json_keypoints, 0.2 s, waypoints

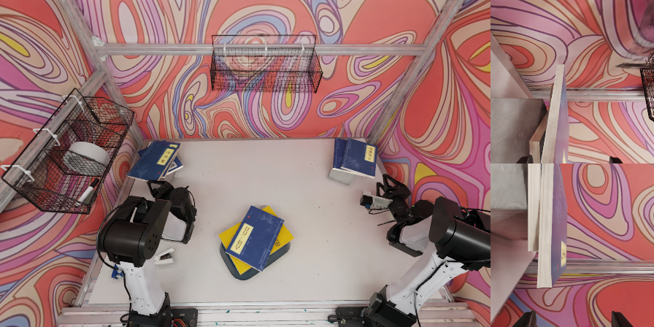R 415 -451 121, 100 7 -3, 3 1 100, 50. L 393 392 126, 61 79 -4, 1 4 100, 50. Camera -51 66 798, 64 -1 -77, -1 -100 0
{"right": {"points": [295.0, -459.2, 124.3, 413.8, -451.3, 86.4, 415.5, -450.6, 156.0]}, "left": {"points": [319.9, 296.5, 131.0, 393.5, 392.9, 161.4, 392.4, 390.4, 91.5]}}

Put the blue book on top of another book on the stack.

{"right": {"points": [310.0, -457.7, 116.0, 429.0, -448.7, 78.9, 430.2, -447.5, 148.7]}, "left": {"points": [319.9, 296.5, 130.9, 393.4, 392.9, 161.6, 392.5, 390.4, 91.3]}}
